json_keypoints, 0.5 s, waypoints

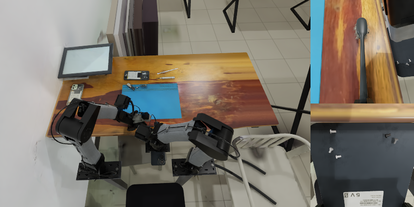R 107 -58 -5, 12 -1 -99, 0 -100 1, 73. L 225 8 18, -7 -73 -68, -99 10 -1, 8. Camera -168 -43 890, 52 -1 -85, -4 -100 -1
{"right": {"points": [92.3, -56.6, 113.8, 106.9, -11.5, -5.9, 106.7, -104.5, -4.8]}, "left": {"points": [233.3, 95.6, 99.3, 211.6, 9.4, 17.5, 239.1, 6.6, 17.8]}}

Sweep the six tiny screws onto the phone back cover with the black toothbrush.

{"right": {"points": [92.3, -56.6, 113.8, 106.9, -14.7, -5.8, 106.7, -101.4, -4.9]}, "left": {"points": [183.3, 98.4, 97.0, 165.4, 15.7, 11.2, 186.2, 14.0, 11.1]}}
